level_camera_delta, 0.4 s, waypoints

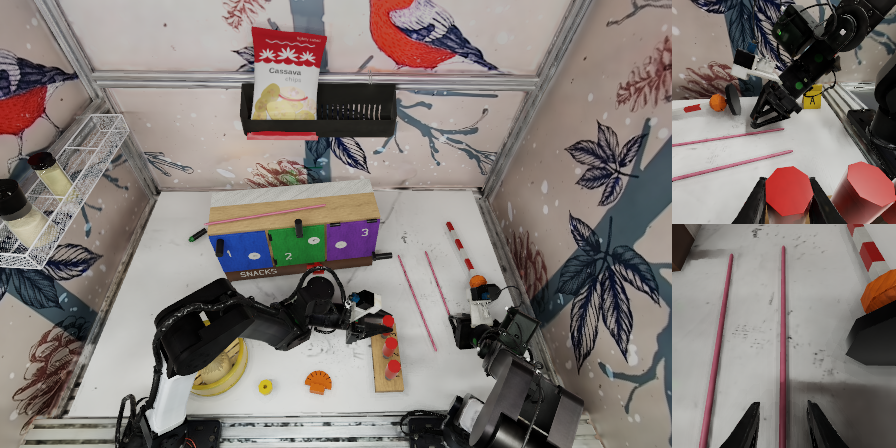R 330 845 378, -19 64 74, 98 14 14, 32. L 128 759 329, 99 16 -6, -6 2 -100, 26. Camera 883, 1 77 63, 100 -2 0

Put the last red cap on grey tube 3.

R500500500500500500499 L497522500497499503474
